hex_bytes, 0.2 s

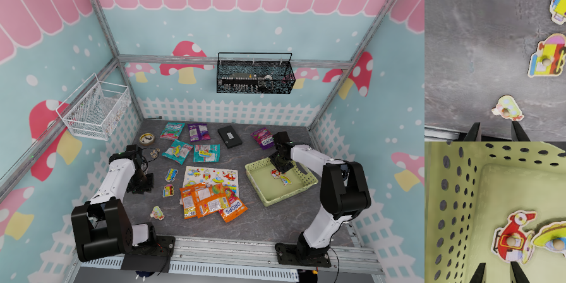R 348 767 478, 16 95 28, 52 16 -84, 24. L -282 732 323, 0 100 0, 98 0 20, 28. Camera 833, 1 77 64, 100 -1 0

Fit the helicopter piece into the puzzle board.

8057FD7FF8097FB808BB0800800800800800800B34
